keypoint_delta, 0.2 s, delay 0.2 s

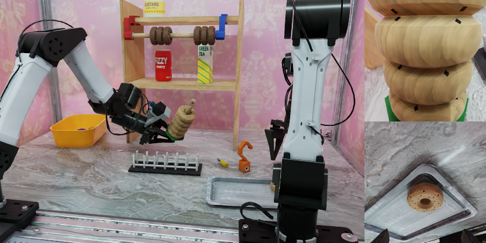R 257 278 705, -19 97 -17, 65 -1 -76, 74. L -33 293 937, 92 40 3, -19 51 -84, 20. Camera 358, 0 25 97, 100 0 0

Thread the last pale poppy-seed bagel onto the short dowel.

R497536499504500493491502510 L500500500502494510498506490
